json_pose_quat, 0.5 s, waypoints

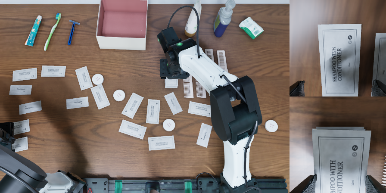R 414 -78 34, 16 -1 -99, -2 -100 0, 46. L 146 489 48, -5 15 -99, 98 22 -2, 62. Camera 30 35 891, 32 -1 -95, 0 -100 1
{"right": {"position": [0.414, -0.078, 0.034], "rotation": [0.003, 0.997, -0.010, 0.079], "gripper": 0.046}, "left": {"position": [0.146, 0.489, 0.048], "rotation": [0.066, -0.625, -0.777, -0.041], "gripper": 0.062}}

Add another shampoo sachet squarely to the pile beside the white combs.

{"right": {"position": [0.418, -0.076, 0.066], "rotation": [-0.011, 0.994, -0.011, 0.111], "gripper": 0.069}, "left": {"position": [0.147, 0.491, 0.051], "rotation": [0.067, -0.625, -0.776, -0.045]}}
